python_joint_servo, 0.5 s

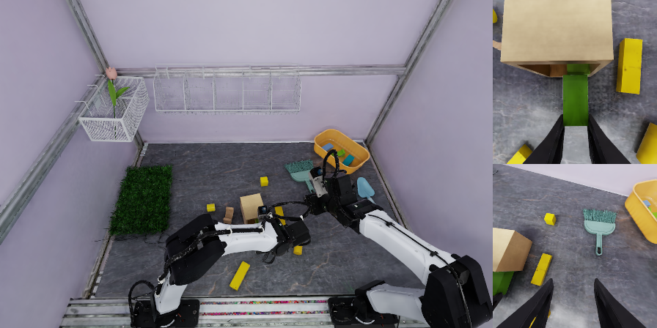R joints 21 72 46 -19 0 0, 335 -182 138, 66 24 -72, 34 -94 0, 55. L joints -67 114 77 -48 -30 -77, 225 -9 39, 48 12 -87, 21 -98 -3, 29. Camera -126 59 878, 64 -1 -77, -1 -100 0
right.servo_j([0.361, 1.263, 0.801, -0.336, 0.004, -0.008])
right.gripper.move(0.055)
left.servo_j([-1.165, 1.981, 1.336, -0.832, -0.521, -1.339])
left.gripper.move(0.029)

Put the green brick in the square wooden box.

left.servo_j([-1.088, 2.012, 1.372, -0.788, -0.512, -1.240])
left.gripper.move(0.018)
